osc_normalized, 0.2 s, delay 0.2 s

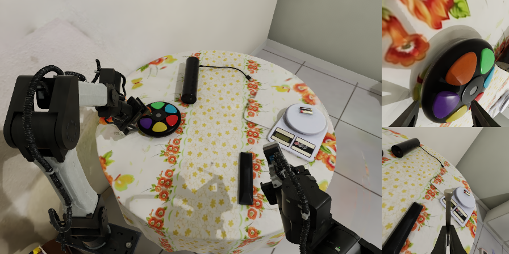R 241 -138 189, 94 17 -30, 30 -82 49, 5. L 378 297 42, 45 -31 -84, 67 -50 54, 68. Camera -113 -15 712, 60 17 -78, 27 -96 0

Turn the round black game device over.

[0.000, 0.000, 0.000, 0.000, 0.000, 0.000, 1.00, -0.004, -0.001, 0.002, 0.000, 0.000, 0.000, -0.47]
